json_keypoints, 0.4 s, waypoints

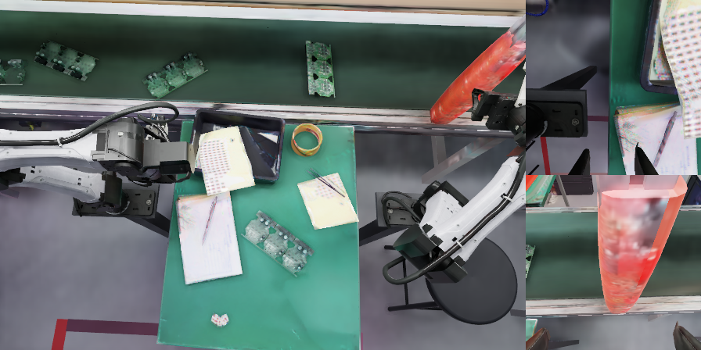R 190 -461 305, 84 -3 -54, -3 -100 1, 92. L 46 253 153, 19 1 -98, 1 -100 -1, 31. Camera -198 13 962, 29 1 -96, 4 -100 0
{"right": {"points": [89.6, -457.1, 370.4, 192.0, -405.1, 304.6, 188.2, -516.9, 305.5]}, "left": {"points": [22.8, 250.9, 270.4, 46.4, 227.2, 152.4, 45.8, 278.3, 153.0]}}

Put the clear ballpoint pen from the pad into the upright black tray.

{"left": {"points": [-117.2, 180.1, 223.9, -88.9, 143.3, 110.4, -79.5, 192.6, 107.9]}}
